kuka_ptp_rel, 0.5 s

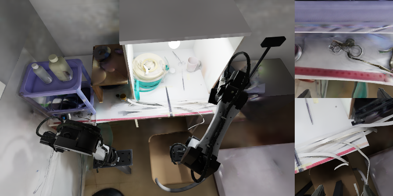R joints -37 60 74 -76 -8 -14, 193 -325 252, 46 -17 -87, -35 -94 0, 48. L joints 73 88 30 -5 48 57, 199 436 36, 79 7 -61, 8 -100 -1, 80. Camera -159 17 938, 49 -2 -87, -7 -100 -2

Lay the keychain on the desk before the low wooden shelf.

R: GRIP(48.6)
L: PTP_REL {A1 -0.17, A2 0.03, A3 -0.01, A4 -0.02, A5 -0.17, A6 -0.54}
L: GRIP(80.2)
